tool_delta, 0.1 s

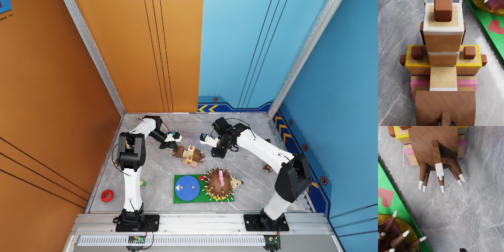R 133 731 427, -26 95 15, 43 -2 90, 30. L -78 789 497, 73 65 -21, -28 1 -96, 7. Camera 884, 0 76 65, 100 1 0

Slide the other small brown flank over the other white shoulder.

R500500500500500500500 L501500499501500500493
